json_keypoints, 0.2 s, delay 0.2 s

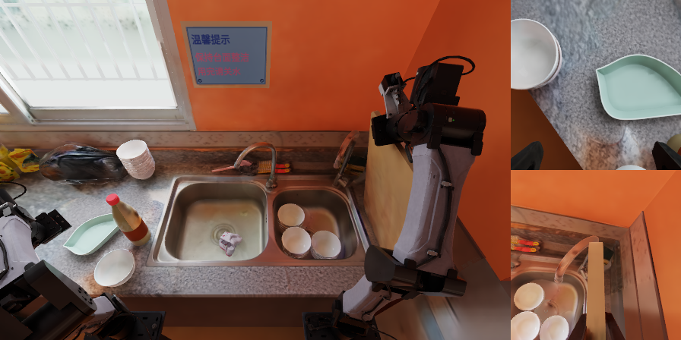R 355 -389 460, 78 -15 -61, 2 -97 26, 13. L 187 542 191, 30 39 -87, 81 -59 2, 90. Camera -124 -66 818, 68 0 -73, 0 -100 0
{"right": {"points": [261.1, -371.0, 532.3, 354.5, -373.2, 455.2, 355.0, -405.2, 463.9]}, "left": {"points": [150.4, 495.3, 295.9, 231.1, 509.2, 192.4, 142.5, 574.3, 190.5]}}

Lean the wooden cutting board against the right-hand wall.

{"right": {"points": [270.6, -400.7, 537.5, 367.8, -386.5, 464.4, 370.2, -433.5, 474.4]}, "left": {"points": [150.5, 495.4, 296.1, 231.4, 509.2, 192.6, 142.5, 574.6, 190.7]}}
